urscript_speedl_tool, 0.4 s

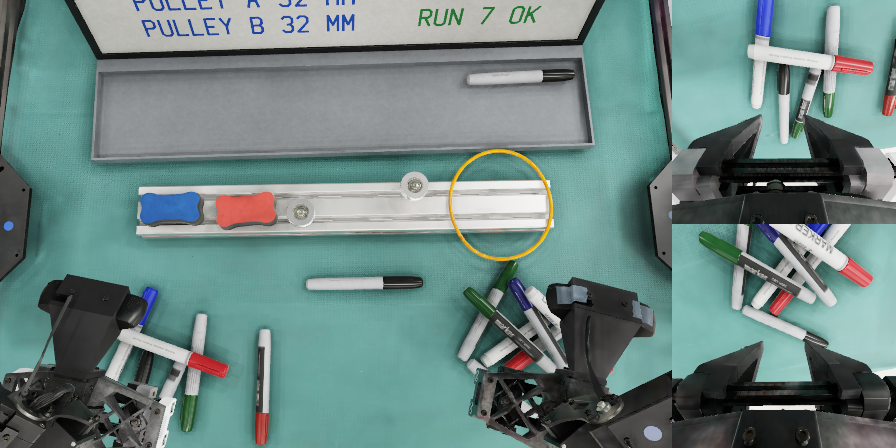R 200 614 -72, 1 100 0, 97 -1 -24, 46. L -237 617 -69, -1 100 1, 98 2 -20, 45. Camera 681, -1 98 20, 100 1 0

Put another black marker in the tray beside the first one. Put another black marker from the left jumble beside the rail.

speedl(in_tool([-0.002, 0.001, 0.004, 0.00, 0.01, -1.35]), a=5) # right
rq_move(76) # right
speedl(in_tool([0.000, 0.000, 0.000, 0.00, 0.00, 0.00]), a=5) # left
rq_move(78) # left
